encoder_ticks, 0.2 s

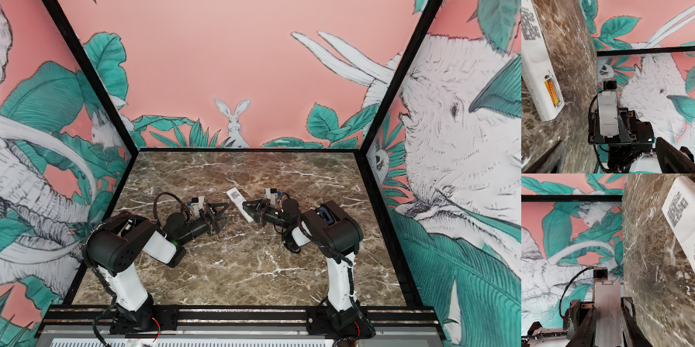R joints 28 116 39 75 -40 89, 352 1 113, 39 92 -4, -4 -2 -100, 24. L joints -28 104 20 80 30 -86, 323 69 119, 59 -81 -6, 1 -6 100, 83. Camera -119 -57 880, 63 0 -77, 1 -100 0
2363,3366,2491,2896,1595,3064,24,1733,3234,2280,2961,2387,1066,83

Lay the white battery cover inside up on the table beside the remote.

2369,3358,2483,2918,1595,3067,19,1717,3250,2305,2991,2342,1033,84
